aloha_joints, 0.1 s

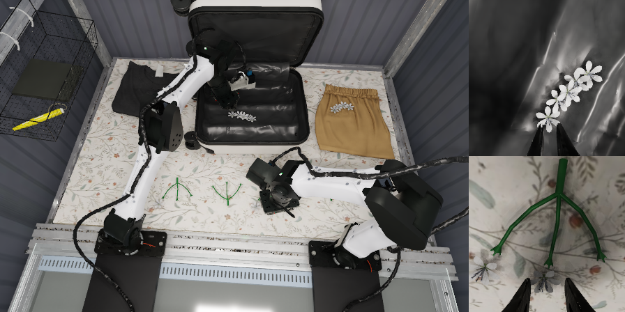R joints 58 89 43 -43 3 42, 135 -111 19, 6 -1 -100, 26 -97 2, 34. L joints -24 150 144 -75 17 34, 470 42 68, 2 -33 -94, -86 -49 15, 14. Camera -144 1 862, 47 2 -88, 6 -100 0
[-0.420, 2.621, 2.514, -1.305, 0.297, 0.588, 0.15, 1.007, 1.558, 0.756, -0.746, 0.055, 0.739, 0.37]

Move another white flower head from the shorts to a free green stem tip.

[-0.421, 2.604, 2.497, -1.291, 0.297, 0.587, 0.14, 0.946, 1.460, 0.890, -0.950, 0.060, 0.727, 0.37]
